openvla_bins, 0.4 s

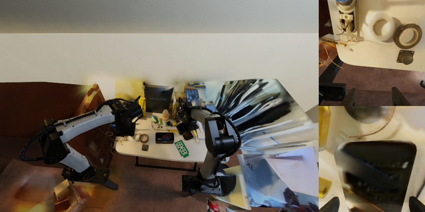R 180 176 903, -3 61 79, 92 -29 26, 86. L -178 165 743, -3 62 78, 100 1 3, 45. Camera 826, 2 -62 -79

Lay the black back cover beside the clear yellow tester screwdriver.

128 128 128 126 128 127 200 128 128 128 128 128 128 124
